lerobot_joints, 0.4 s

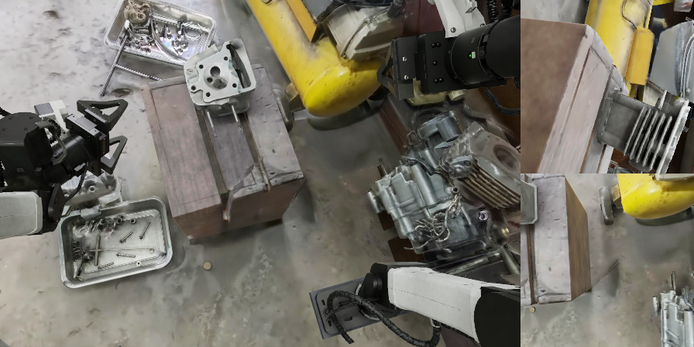R joints -13 77 97 -83 -7 -11, 279 -313 627, 46 1 -89, -1 -100 -2, 94. L joints -9 111 39 46 37 -77, 410 103 380, 61 -71 -36, 29 -23 93, 85. Camera 50 20 1025, 31 -21 -93, -26 -96 13
{"right_j1.pos": -13.0, "right_j2.pos": 77.3, "right_j3.pos": 97.0, "right_j4.pos": -82.8, "right_j5.pos": -6.7, "right_j6.pos": -10.6, "right_grip.pos": 100, "left_j1.pos": -8.9, "left_j2.pos": 111.3, "left_j3.pos": 38.5, "left_j4.pos": 45.7, "left_j5.pos": 37.2, "left_j6.pos": -77.0, "left_grip.pos": 91}

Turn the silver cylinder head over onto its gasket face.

{"right_j1.pos": -13.0, "right_j2.pos": 77.3, "right_j3.pos": 97.0, "right_j4.pos": -82.8, "right_j5.pos": -6.7, "right_j6.pos": -10.6, "right_grip.pos": 100, "left_j1.pos": -13.9, "left_j2.pos": 121.8, "left_j3.pos": 44.7, "left_j4.pos": 67.1, "left_j5.pos": 42.7, "left_j6.pos": -79.7, "left_grip.pos": 91}
